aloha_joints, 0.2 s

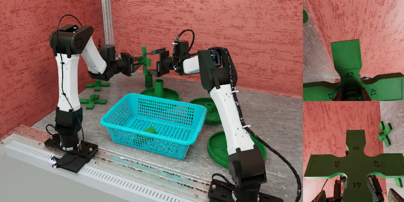R joints 38 139 112 18 -39 91, 463 190 201, 22 97 -14, -16 -11 -98, 75. L joints 2 102 43 57 31 -91, 474 244 192, 88 -47 -5, 6 1 100, 23. Camera -559 -265 618, 80 35 -49, 40 -92 -1
[0.041, 1.781, 0.746, 0.991, 0.543, -1.591, 0.24, 0.672, 2.432, 1.959, 0.310, -0.679, 1.593, 0.78]

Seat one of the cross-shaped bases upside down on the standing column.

[0.041, 1.781, 0.746, 0.991, 0.543, -1.591, 0.00, 0.681, 2.440, 1.970, 0.306, -0.668, 1.597, 0.78]
